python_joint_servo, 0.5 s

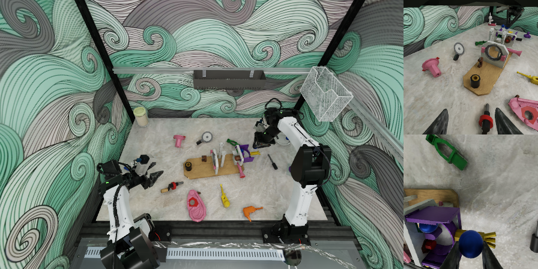R joints 3 117 105 -73 -16 -1, 410 -229 127, 7 28 -96, 11 -96 -27, 26. L joints 34 53 36 -47 66 61, 231 273 193, 65 -67 -36, -71 -70 1, 58. Camera -132 66 861, 65 1 -76, 1 -100 0
right.servo_j([0.059, 2.051, 1.841, -1.273, -0.277, -0.013])
right.gripper.move(0.026)
left.servo_j([0.587, 0.925, 0.632, -0.823, 1.159, 1.071])
left.gripper.move(0.058)

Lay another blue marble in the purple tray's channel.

right.servo_j([0.136, 2.016, 1.893, -1.447, -0.332, -0.066])
right.gripper.move(0.000)
left.gripper.move(0.059)
